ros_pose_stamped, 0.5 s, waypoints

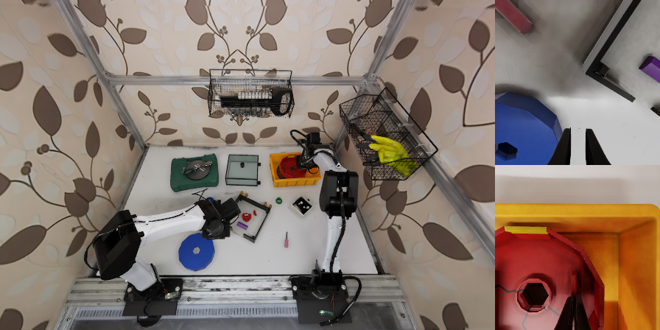R 536 -325 69, 43 2 -90, 6 -100 1, 4. L 187 76 62, 14 -1 -99, 4 -100 1, 15. Camera -121 -35 885, 63 -1 -78, -1 -100 0
right_pose: {position: {x: 0.5363, y: -0.3253, z: 0.0687}, orientation: {x: -0.975, y: -0.028, z: -0.222, w: 0.003}}
right_gripper: {position: 0.0044}
left_pose: {position: {x: 0.1872, y: 0.0764, z: 0.0624}, orientation: {x: 0.997, y: 0.022, z: 0.068, w: 0.004}}
left_gripper: {position: 0.0151}

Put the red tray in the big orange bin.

right_pose: {position: {x: 0.5355, y: -0.3245, z: 0.0557}, orientation: {x: -0.976, y: -0.030, z: -0.214, w: 0.003}}
right_gripper: {position: 0.0000}
left_pose: {position: {x: 0.2073, y: 0.1111, z: 0.0755}, orientation: {x: 0.980, y: 0.183, z: 0.073, w: -0.015}}
left_gripper: {position: 0.0274}
